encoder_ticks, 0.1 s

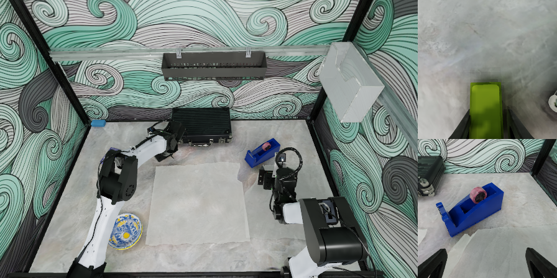R joints 3 90 22 43 8 1, 386 -311 93, 91 -10 -41, -9 -100 4, 93. L joints -23 145 118 -45 -33 -58, 538 169 16, 45 39 -80, 65 -76 -1, 40. Camera -131 -61 896, 65 1 -76, 0 -100 -1
2084,3074,2296,2537,2134,2062,93,1782,3700,3385,1540,1668,1384,40

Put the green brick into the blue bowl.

2084,3074,2296,2537,2134,2062,93,1787,3717,3402,1551,1641,1390,0
